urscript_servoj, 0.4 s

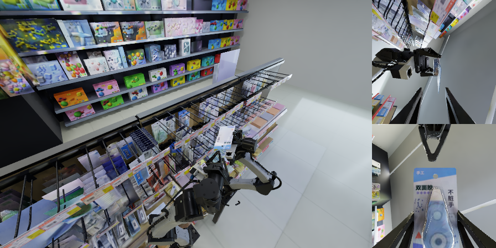R joints 11 49 72 51 -43 -75, 77 -100 655, 7 70 71, -83 -35 43, 72. L joints -123 71 125 -43 -62 -110, 25 0 628, 48 -87 10, 39 31 86, 45. Camera -133 322 1082, 58 -51 -64, -66 -75 0
servoj([0.1890, 0.8512, 1.2606, 0.8834, -0.7445, -1.3152]) # right
rq_move(59) # right
servoj([-2.1528, 1.2371, 2.1881, -0.7466, -1.0797, -1.9134]) # left
rq_move(132) # left

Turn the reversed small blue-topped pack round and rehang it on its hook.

servoj([0.3447, 0.7394, 0.9855, 0.8974, -0.4751, -1.2404]) # right
rq_move(172) # right
servoj([-2.2373, 1.1892, 2.1317, -0.6152, -1.1818, -1.8009]) # left
